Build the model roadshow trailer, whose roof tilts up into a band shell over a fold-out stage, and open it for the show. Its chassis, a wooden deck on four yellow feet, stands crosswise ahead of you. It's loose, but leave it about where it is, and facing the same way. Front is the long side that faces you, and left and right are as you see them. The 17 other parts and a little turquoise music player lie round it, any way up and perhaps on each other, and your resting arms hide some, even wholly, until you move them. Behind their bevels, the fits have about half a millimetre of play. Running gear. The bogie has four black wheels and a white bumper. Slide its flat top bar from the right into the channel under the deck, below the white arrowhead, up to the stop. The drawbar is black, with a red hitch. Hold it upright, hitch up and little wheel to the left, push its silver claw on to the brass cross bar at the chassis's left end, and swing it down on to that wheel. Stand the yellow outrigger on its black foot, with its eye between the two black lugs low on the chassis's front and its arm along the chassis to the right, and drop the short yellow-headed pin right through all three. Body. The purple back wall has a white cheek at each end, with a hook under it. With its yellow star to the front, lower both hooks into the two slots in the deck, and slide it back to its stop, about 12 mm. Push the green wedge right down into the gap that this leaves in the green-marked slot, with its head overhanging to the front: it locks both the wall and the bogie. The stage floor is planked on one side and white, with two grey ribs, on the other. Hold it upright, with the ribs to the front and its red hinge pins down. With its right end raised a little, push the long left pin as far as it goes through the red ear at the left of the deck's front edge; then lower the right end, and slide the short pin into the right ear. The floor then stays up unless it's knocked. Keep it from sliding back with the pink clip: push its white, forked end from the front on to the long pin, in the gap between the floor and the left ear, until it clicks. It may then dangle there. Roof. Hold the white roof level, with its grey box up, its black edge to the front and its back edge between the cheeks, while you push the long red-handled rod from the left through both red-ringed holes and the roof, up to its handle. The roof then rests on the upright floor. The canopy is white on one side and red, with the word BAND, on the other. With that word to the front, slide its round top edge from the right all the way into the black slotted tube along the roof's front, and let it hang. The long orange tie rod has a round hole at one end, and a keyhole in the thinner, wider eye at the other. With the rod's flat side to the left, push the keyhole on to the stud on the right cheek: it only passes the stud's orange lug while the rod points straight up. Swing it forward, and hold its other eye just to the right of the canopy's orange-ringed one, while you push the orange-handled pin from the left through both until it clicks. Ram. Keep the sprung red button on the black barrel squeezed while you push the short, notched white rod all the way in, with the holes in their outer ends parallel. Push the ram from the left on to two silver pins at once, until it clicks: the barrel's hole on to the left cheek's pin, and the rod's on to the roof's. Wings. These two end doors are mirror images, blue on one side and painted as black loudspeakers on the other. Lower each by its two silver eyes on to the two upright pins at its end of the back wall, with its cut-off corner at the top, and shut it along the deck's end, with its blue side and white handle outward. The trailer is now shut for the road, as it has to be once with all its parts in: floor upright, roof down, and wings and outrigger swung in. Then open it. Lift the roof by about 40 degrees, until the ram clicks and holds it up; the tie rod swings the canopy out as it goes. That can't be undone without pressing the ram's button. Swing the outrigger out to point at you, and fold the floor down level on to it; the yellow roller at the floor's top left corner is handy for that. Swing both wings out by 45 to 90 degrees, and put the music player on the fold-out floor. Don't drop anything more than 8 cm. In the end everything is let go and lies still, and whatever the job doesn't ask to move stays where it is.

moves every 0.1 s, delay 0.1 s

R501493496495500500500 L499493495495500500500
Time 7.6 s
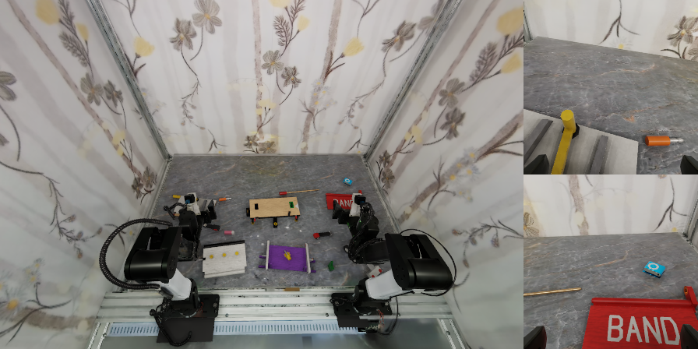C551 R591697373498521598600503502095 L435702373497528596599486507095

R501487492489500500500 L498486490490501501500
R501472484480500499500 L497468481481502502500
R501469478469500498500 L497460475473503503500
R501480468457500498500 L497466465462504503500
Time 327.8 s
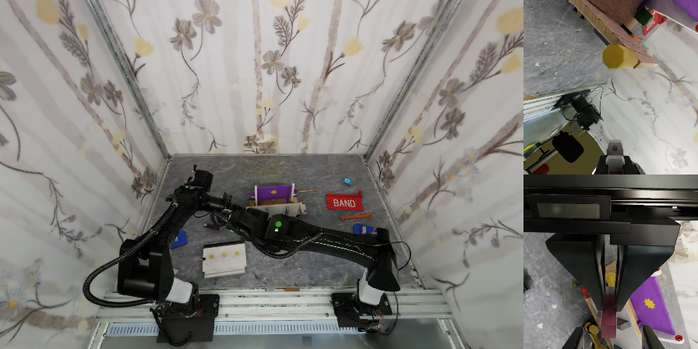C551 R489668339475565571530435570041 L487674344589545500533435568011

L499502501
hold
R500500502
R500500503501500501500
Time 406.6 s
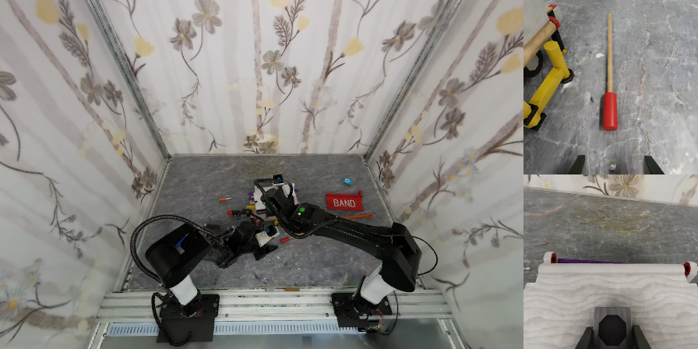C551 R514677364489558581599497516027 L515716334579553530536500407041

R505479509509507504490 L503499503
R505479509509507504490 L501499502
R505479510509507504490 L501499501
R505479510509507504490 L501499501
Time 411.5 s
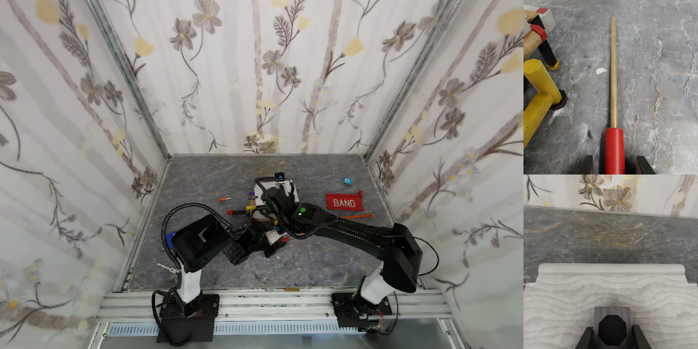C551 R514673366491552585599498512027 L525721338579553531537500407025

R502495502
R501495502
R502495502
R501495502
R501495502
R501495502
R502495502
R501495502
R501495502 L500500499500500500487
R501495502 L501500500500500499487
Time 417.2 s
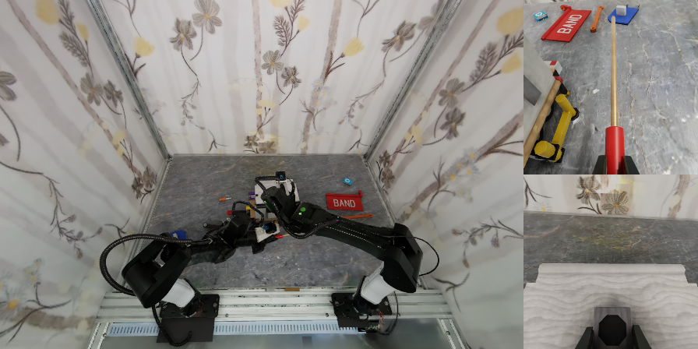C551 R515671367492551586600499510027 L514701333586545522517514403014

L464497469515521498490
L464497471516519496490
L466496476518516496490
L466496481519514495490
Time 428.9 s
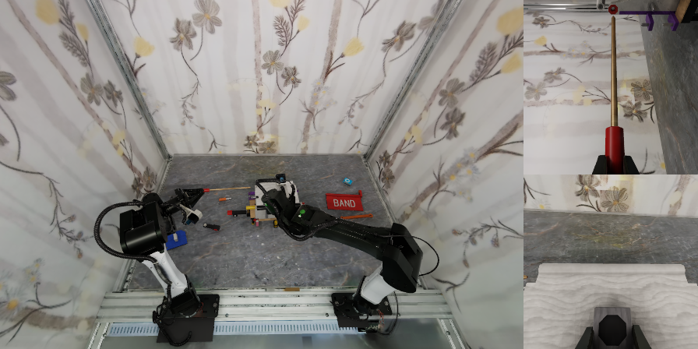C551 R515674366492551586600499510027 L440683376581501558499600500014

R499502500
R499502500
R499504501
R500505501
R500506500
R499507500
R499507500
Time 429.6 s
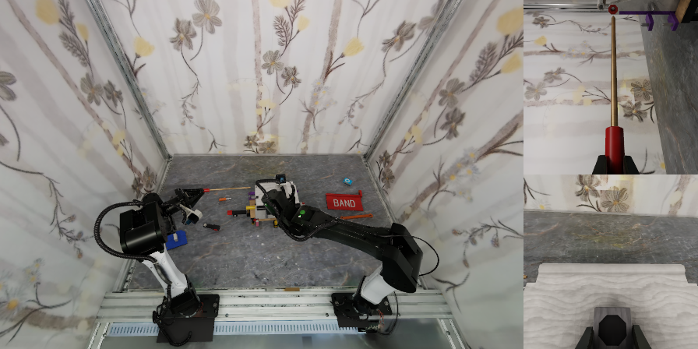C551 R515675366492551586600499510027 L440683376581501558499600500014

R499507501
R499508501
R499509501
R499509500
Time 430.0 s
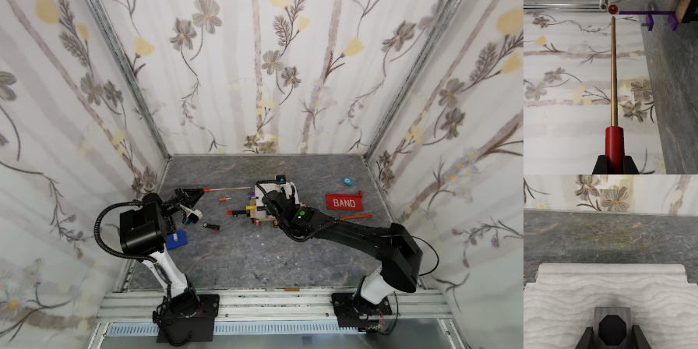C551 R515676366492550586600500509027 L440683376581501558499600500014

R499510500
R499509500
R499509501
R499507501
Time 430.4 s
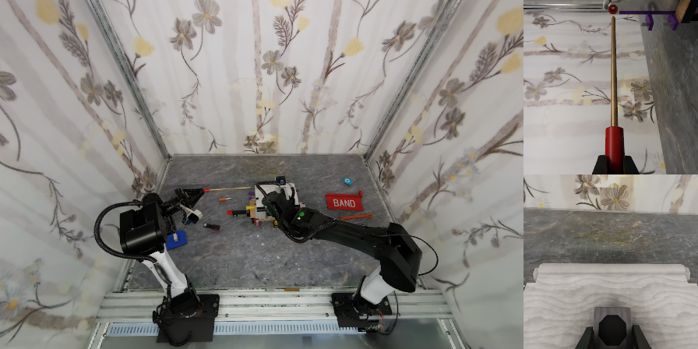C551 R515677366492550586600500509027 L440683376581501558499600500014

R499506501
R499505500
R499504500
R499504500
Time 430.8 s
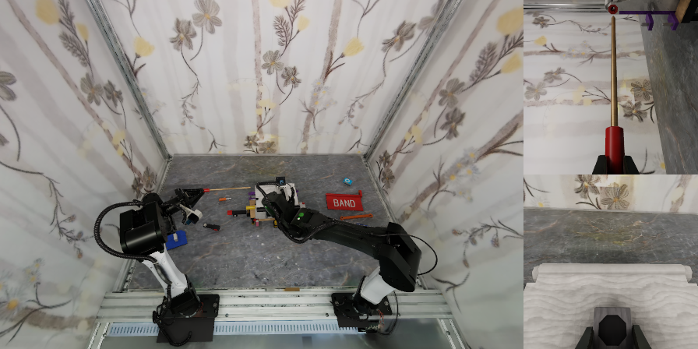C551 R515678367492550586600500509027 L440683376581501558499600500014

R499504500
R499504500
R500504501
R500504501
R499504500
R499504500
R499504500
R499504500
R499504500
R500504500
R500504501
R499504500
R499504500
R499504500
R500504500
R499504500
R499504500
R500504500
R500504501
R500504501
R499504500
R499505500
R499506500
R499506500
R499506500
R499505500
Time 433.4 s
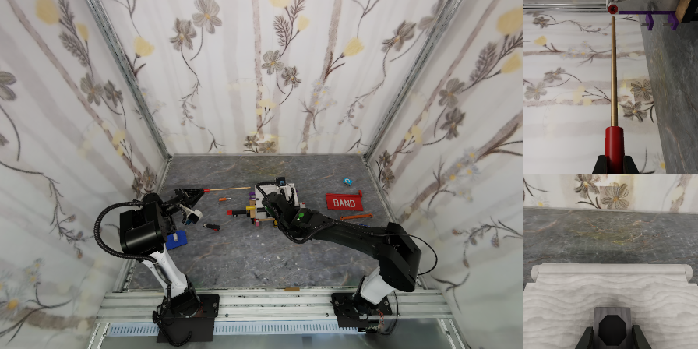C551 R515678367492550586600500509027 L440683376581501558499600500014

R499505501
R499505501
R499504501
R499504500
R499504500
R499504500
R499504500
R499504500
R500504500
R500503501
R500502500
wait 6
L501500500
L502500500
L504500500
L505500500
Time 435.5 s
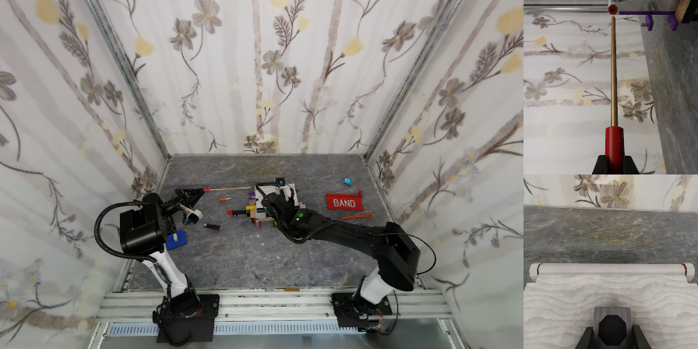C551 R515679367492551586600499509027 L440684376582501558499600500014

L506500501500500499490
L505499501
L504499502
L503499501
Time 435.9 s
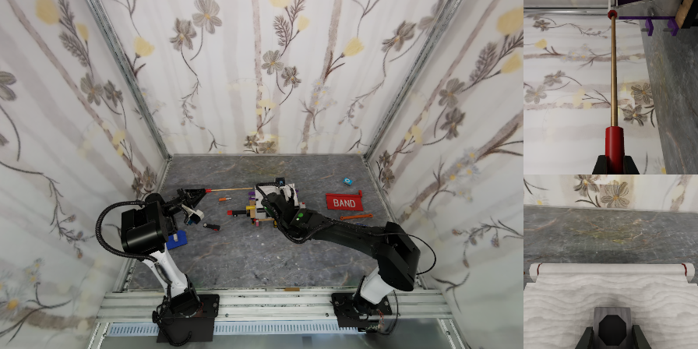C551 R515679367492551586600499509027 L442684376582500557499600500014

L502499502
hold
hold
hold
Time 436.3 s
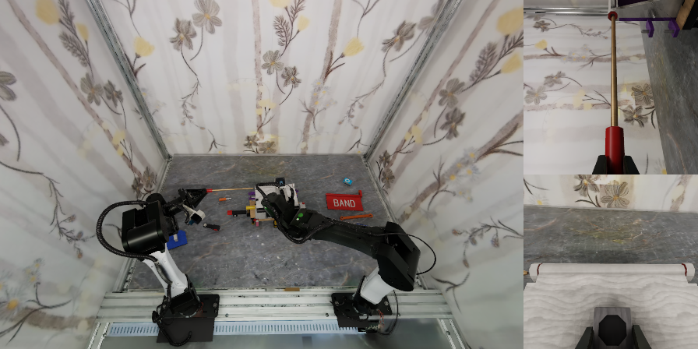C551 R515679367492551586600499509027 L443684376582500557500600500014

hold
hold
hold
hold
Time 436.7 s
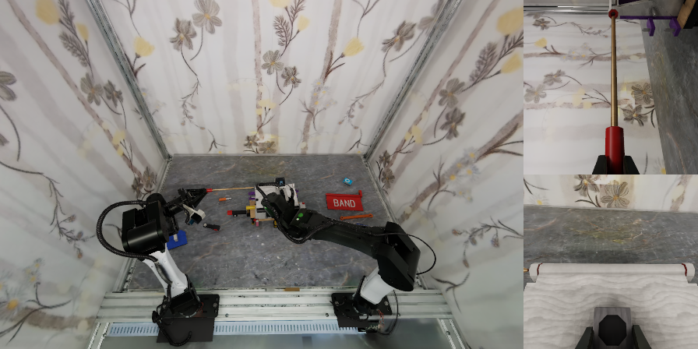C551 R515679367492551586600499509027 L443684376582500558500600500014

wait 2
L501500499
hold
L502500499
L502500499
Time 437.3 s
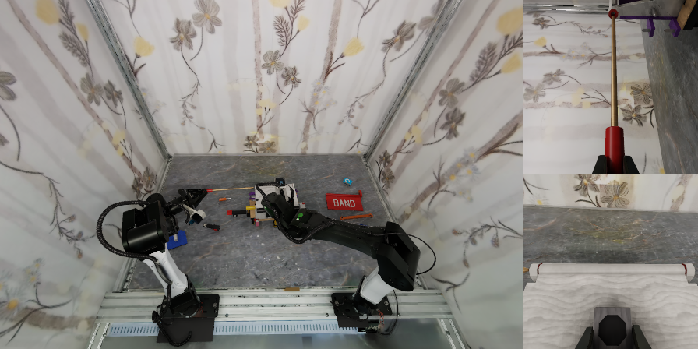C551 R515679367492551586600499509027 L443684376582500558501600499014

hold
hold
hold
hold
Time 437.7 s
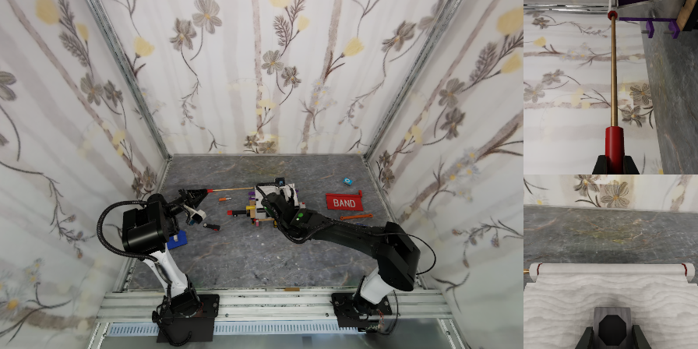C551 R515679367492551586600499510027 L443684376582500558501600499014

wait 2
L501499500
L502498500
L503498500
L504498500
L504498500
L504497500
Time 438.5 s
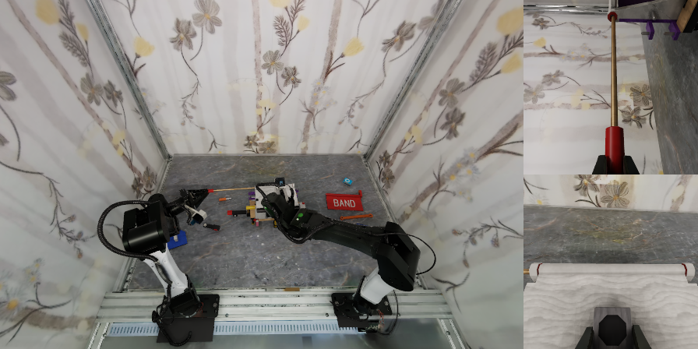C551 R515679367492551586600499510027 L445684376582500558501600499014

L504497500
L504497500
L505497500
L506497499
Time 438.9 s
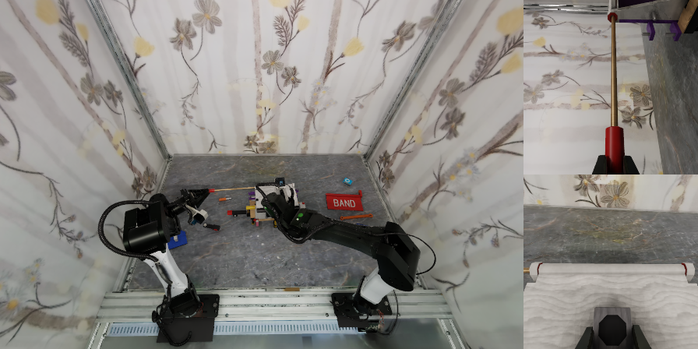C551 R515679367492551586600499510027 L445684376582500558501600499014

L506498499
L506498499
L505498500
L505498500
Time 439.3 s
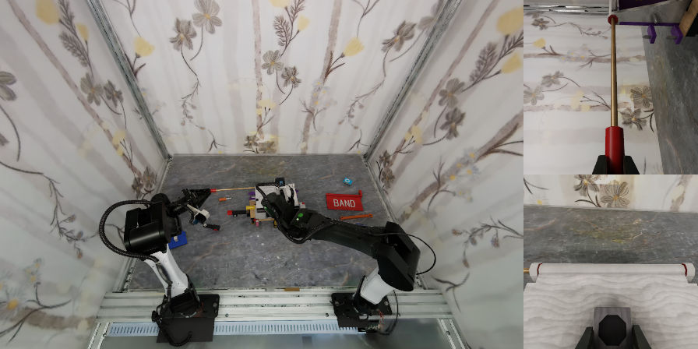C551 R515679367492551586600499510027 L447684376582500558501600499014

L506498500
L507498500
L509498500
L507498500
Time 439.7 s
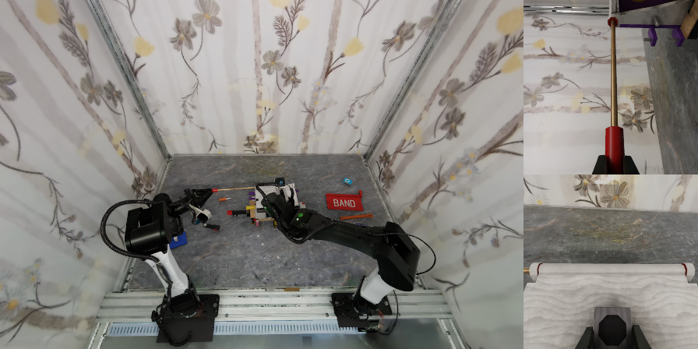C551 R515679367492551586600499510027 L449684376582500558501600499014

L507498500
L508498500
L508498499
L509498500
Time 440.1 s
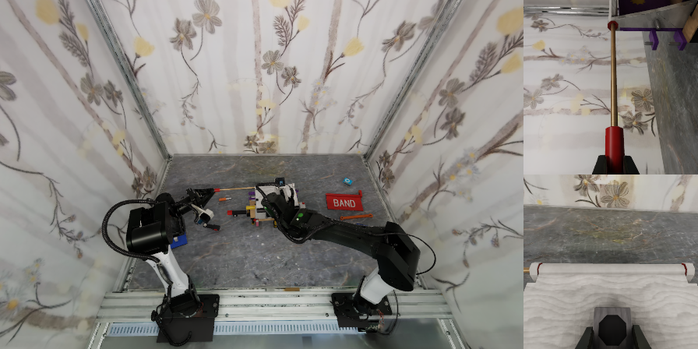C551 R515679367492551586600499510027 L451684377582500558501600499014

L509498500
L508498500
L508499500
L509499500
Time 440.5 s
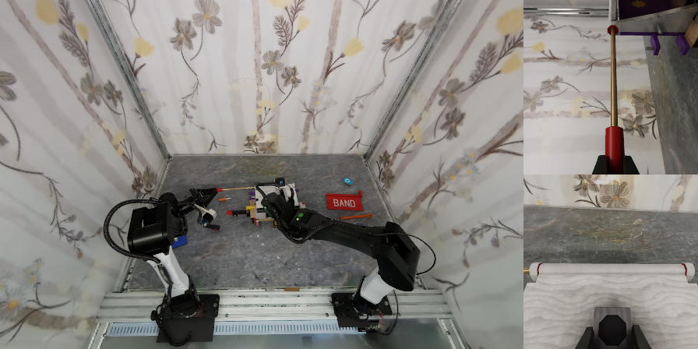C551 R515679367492551586600499509027 L454684377582500558500600500014

L508499499
L509499499
L509498500
L509498500
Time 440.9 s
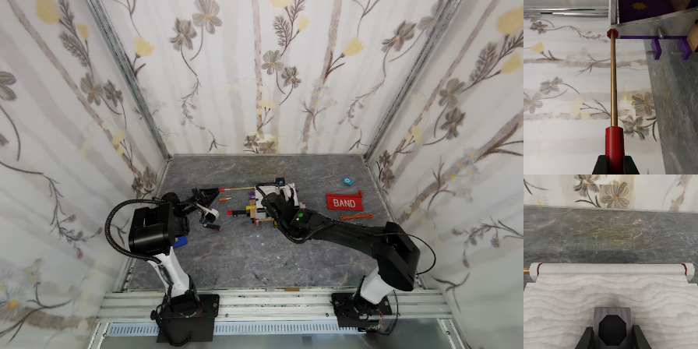C551 R515679367492550586600499509027 L456684377581500558500600500013

L509498500
L510499500500501500490
L511499500
L500500500500500500490
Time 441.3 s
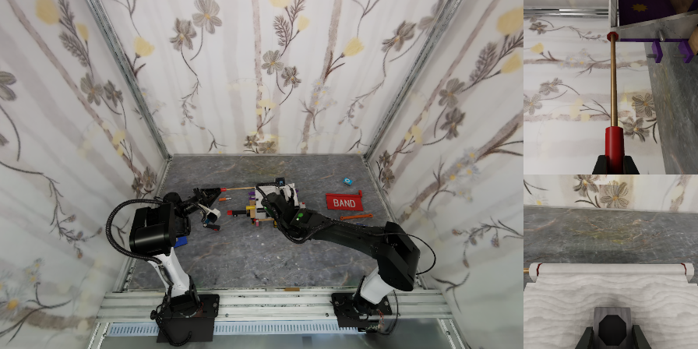C551 R515679367492550586600499509027 L457684377581500558500600500013

L500500500
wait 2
L502500500
L504500500
L507500500
L510500500
L511500500
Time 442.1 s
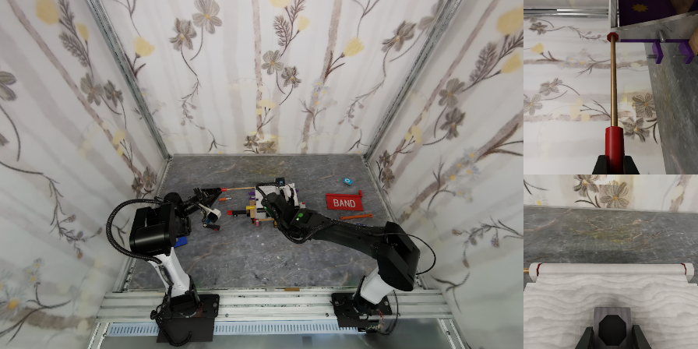C551 R515679367492550586600499509027 L458684377581500558500600500014

L513500501
L515500501
L515500501
L513500500
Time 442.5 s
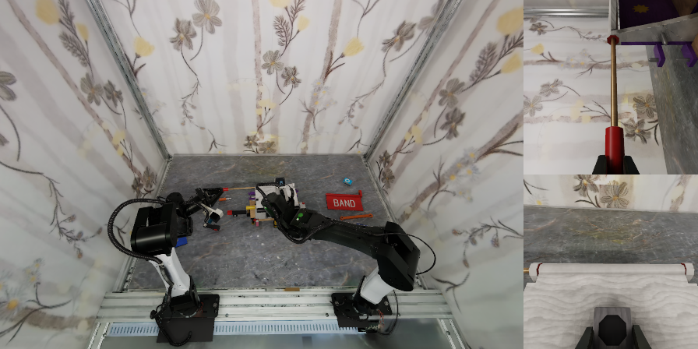C551 R515679367492550586600499509027 L460684378581499559500600501014

L512500499
L511500499
L512500500
L513500500
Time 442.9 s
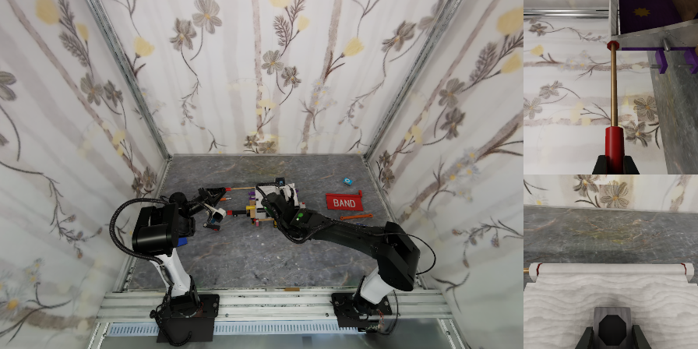C551 R515679367492550586600499509027 L463684378581499559500600501014

L511500500
L511500499
L511501499
L511501499
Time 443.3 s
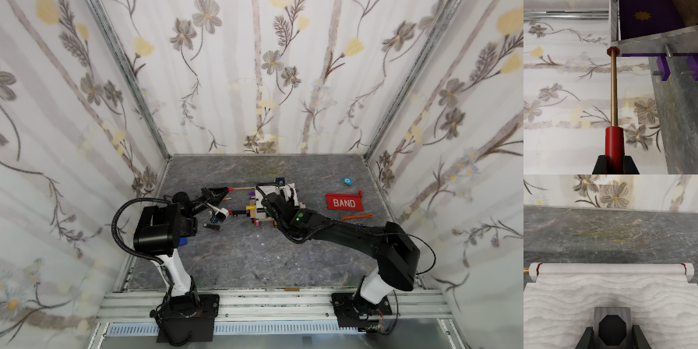C551 R515679367492550586600499509027 L465684378581499559500600501014

L511500499
L512500499
L511501499
L511501499
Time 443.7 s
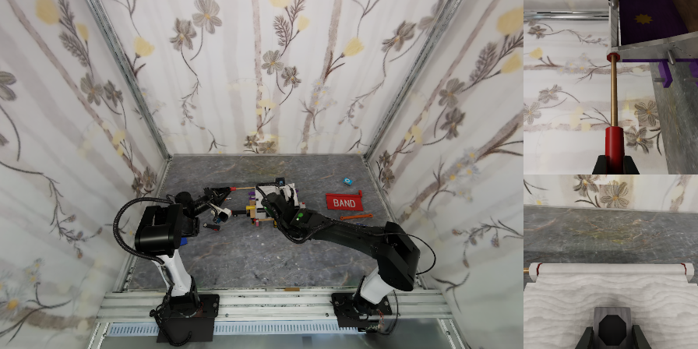C551 R515679367492550586600499509027 L468684378581499559500600501014

L511501499
L510501499
L511501499
L511501499
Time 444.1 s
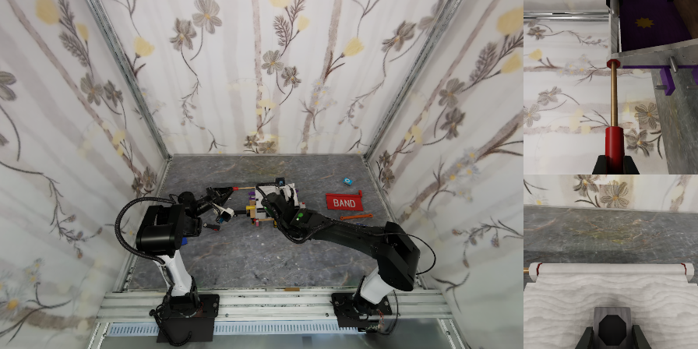C551 R515679367492550586600499509027 L470684378581499559500600501014

L511501499
L511501499
L512501499
L512501499
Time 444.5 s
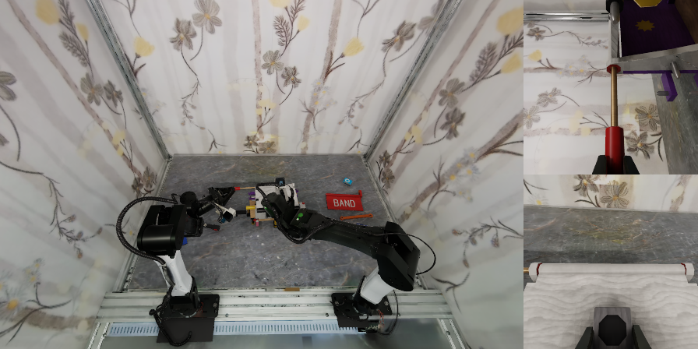C551 R515679367492550586600499509027 L472684379581499559500600501014

L513501499
L513501499
L512501499
L513501499
